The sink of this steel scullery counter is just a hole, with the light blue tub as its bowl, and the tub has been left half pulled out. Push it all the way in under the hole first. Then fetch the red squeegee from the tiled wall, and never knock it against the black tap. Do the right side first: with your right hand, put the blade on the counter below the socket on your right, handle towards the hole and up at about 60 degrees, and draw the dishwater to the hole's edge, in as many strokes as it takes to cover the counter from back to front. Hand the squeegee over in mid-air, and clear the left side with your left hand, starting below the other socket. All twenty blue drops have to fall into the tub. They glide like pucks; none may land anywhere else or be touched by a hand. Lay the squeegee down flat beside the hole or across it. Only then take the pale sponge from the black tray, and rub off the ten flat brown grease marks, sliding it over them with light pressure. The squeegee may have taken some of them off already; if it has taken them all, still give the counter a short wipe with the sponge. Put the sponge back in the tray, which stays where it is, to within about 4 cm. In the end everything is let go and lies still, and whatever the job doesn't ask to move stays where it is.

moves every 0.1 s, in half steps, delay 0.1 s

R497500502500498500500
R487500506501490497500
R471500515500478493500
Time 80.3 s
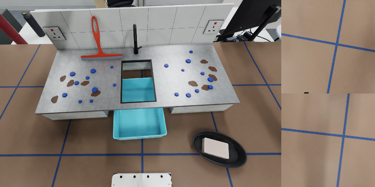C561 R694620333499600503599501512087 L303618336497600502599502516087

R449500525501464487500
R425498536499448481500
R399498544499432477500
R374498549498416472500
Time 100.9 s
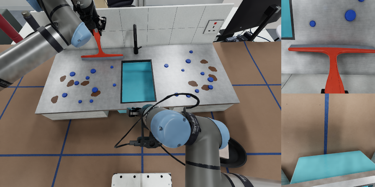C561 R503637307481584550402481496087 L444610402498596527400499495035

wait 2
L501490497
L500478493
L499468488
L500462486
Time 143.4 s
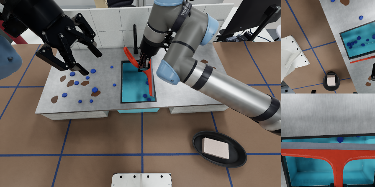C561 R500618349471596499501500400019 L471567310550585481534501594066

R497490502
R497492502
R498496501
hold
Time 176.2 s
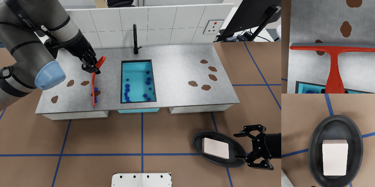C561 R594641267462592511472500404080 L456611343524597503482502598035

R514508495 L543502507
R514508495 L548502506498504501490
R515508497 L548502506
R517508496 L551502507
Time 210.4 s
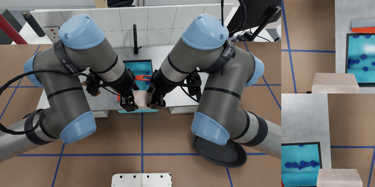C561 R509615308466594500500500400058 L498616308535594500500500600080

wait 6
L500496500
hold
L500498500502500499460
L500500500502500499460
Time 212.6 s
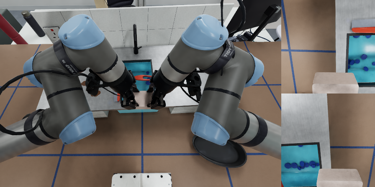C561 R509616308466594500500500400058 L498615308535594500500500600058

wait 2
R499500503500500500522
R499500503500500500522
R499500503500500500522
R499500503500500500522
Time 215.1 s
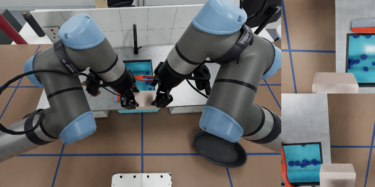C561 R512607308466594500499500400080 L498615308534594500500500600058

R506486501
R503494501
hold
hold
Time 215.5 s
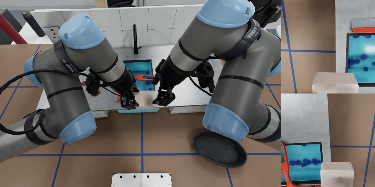C561 R513604308466594500499500400080 L498615308534594499500500600058

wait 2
L486508507
L442526525
L377550547501498502490
L298572570
L220584579502496503490
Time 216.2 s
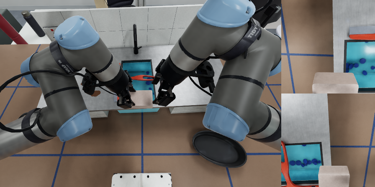C561 R513604308466594500499500400080 L492618311534594500500501600058

L262568563
L216564555
L289540535
L239536525500498500490
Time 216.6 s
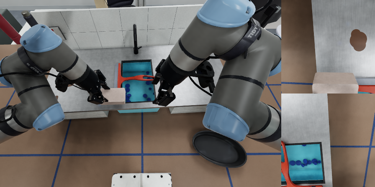C561 R513604308466594500499500400080 L461628319533594501498500600058

L302524514
L251520500499496498490
L223514480
L273510480
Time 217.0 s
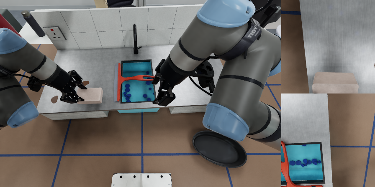C561 R513604308466594500500500400080 L433632322533594501497500600058

L268504464501496497490
L292498458
L329494459
L379494468
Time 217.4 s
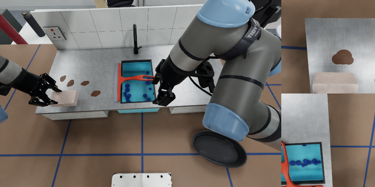C561 R513604308466594500499500400080 L405632318534594501496500600058

L428496479
L463496489
L484498494
L493498497
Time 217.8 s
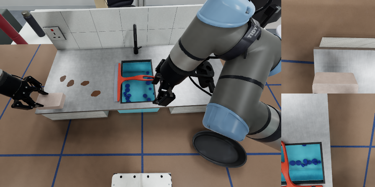C561 R513604308466594500499500400080 L393632315534594501495500600058

hold
hold
hold
hold
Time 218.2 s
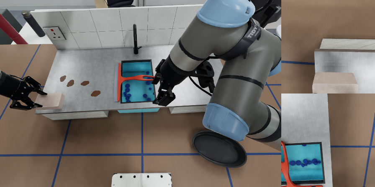C561 R513604308466594500499500400080 L392632315534594501495500600058

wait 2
L501512502
L501524502
L501536502
L500546500
L499544498
L499542498
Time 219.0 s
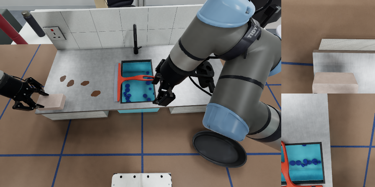C561 R513604308466594500499500400080 L393635315534594502496500600058

L499538498
L500530510
L501520523
L502514535
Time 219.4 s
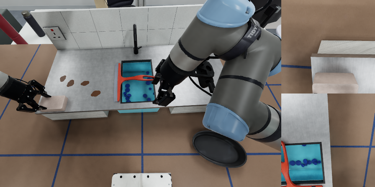C561 R513604308466594500499500400080 L393639315534594502496500600058

L500508543
L498506547
L497506548
L496506541
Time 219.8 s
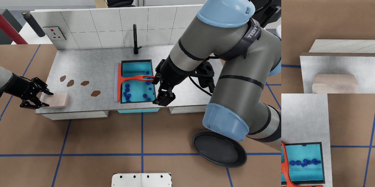C561 R513604308466594500499500400080 L393640320535594502496500600058

L496506541
L498506543
L497506546
L497504548
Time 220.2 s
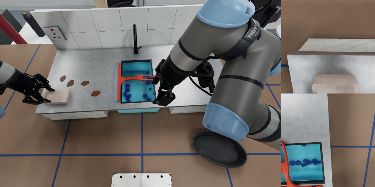C561 R513604308466594500499500400080 L394640325535594502496500600058

L497504548
L496504551
L496506541
L498506543
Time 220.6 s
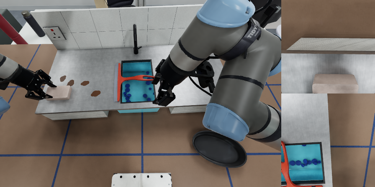C561 R513604308466594500499500400080 L394640331535594502496500600058

L498506543
L497506546
L497506548
L495506549
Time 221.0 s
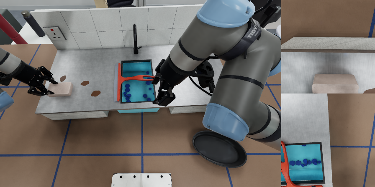C561 R513604308466594500499500400080 L394640336535594502496500600058

L495506549
L495506542
L496504541
L498504543
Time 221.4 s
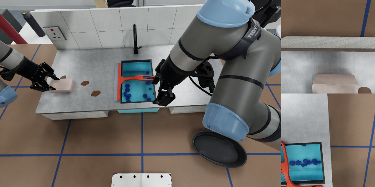C561 R513604308466594500499500400080 L394640342535594502496500600058

L497504546
L497504548
L497506548
L498506550
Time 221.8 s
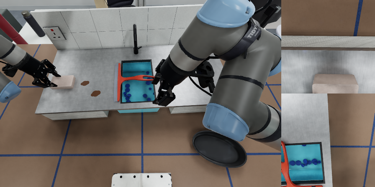C561 R513604308466594500499500400080 L395640347535594502496500600058

L496506541
L508506526
L518506509
L529504497
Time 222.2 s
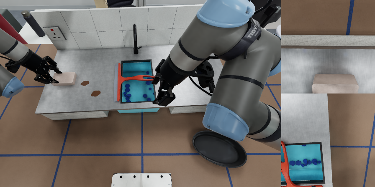C561 R513604308466594500499500400080 L395640352535594502496500600058

L535506488
L538506484
L541506482
L543506481
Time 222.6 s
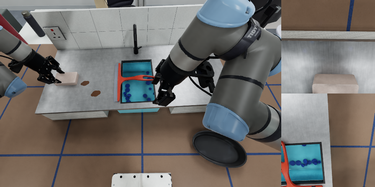C561 R513604308466594500499500400080 L398640351534594502495499600058

L544506480
L546506478
L541506479
L543506481
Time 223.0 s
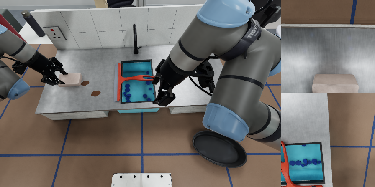C561 R513604308466594500499500400080 L403640350534594502495499600058

L544506482
L546504483
L546506483
L549506483
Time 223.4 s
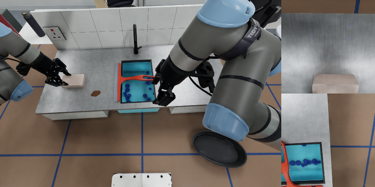C561 R513604308466594500499500400080 L409640348534594502495499600058

L549506483
L549506483
L546506483
L544504480
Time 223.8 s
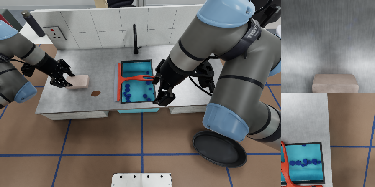C561 R513604308466594500499500400080 L414640346534594502495499600058

L544504475
L541504472
L541506467
L541506467
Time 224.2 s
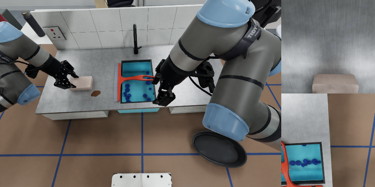C561 R513604308466594500499500400080 L419640344534594502496500600058

L540506466
L530506473
L530506473
L531504471
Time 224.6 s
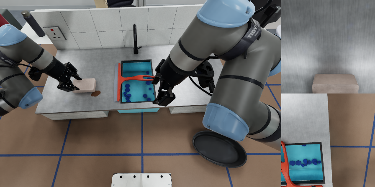C561 R513604308466594500499500400080 L424640341534594502496499600058

L535504469
L536504468
L538506467
L538506467
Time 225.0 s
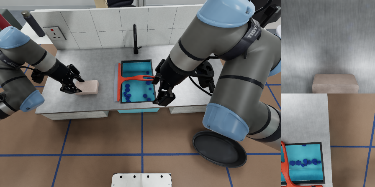C561 R513604308466594500499500400080 L428640338534594502496500600058

L530506473
L530506473
L531504471
L533504470
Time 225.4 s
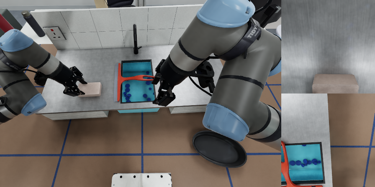C561 R513604308466594500499500400080 L432640334534594502496499600058

L536504468
L538504467
L538504467
L531504474
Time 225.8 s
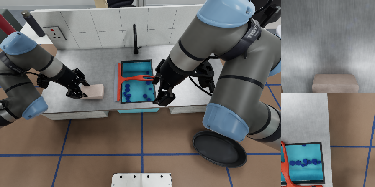C561 R513604308466594500499500400080 L436640331534594502495500600058

L523492480
L514480488
L507470493
L504460495
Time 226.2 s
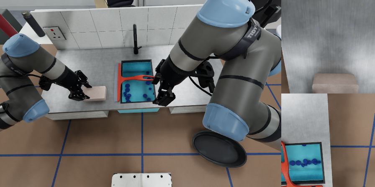C561 R513604308466594500499500400080 L439639329534594502495500600058

L502454499
L500452500
L500452500
L500450500
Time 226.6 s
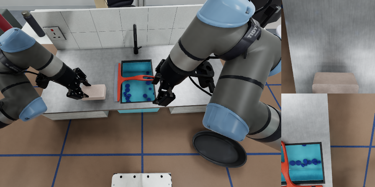C561 R513604308466594500499500400080 L439634328534594501495500600058

L500462500
L500474500
L500484500
L500492500
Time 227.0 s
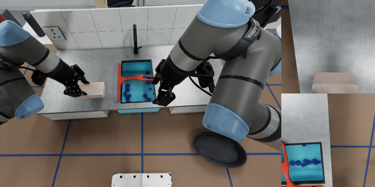C561 R513604308466594500499500400080 L439629328534594501495500600058

hold
hold
hold
hold
